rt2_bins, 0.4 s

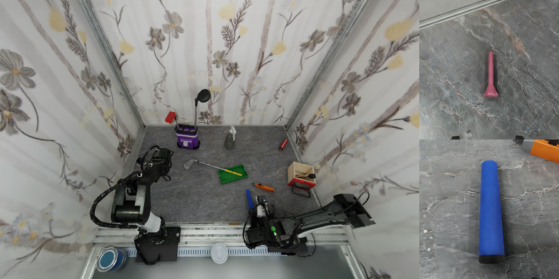R 91 -169 70, 67 5 -74, 6 -100 -2, 53. L 298 395 77, 25 59 -77, 92 -39 0, 35. Camera -112 73 897, 63 -2 -78, -1 -100 1

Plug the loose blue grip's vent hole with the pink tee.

0 148 129 106 128 129 127 119 137 146 107 128 127 133 161
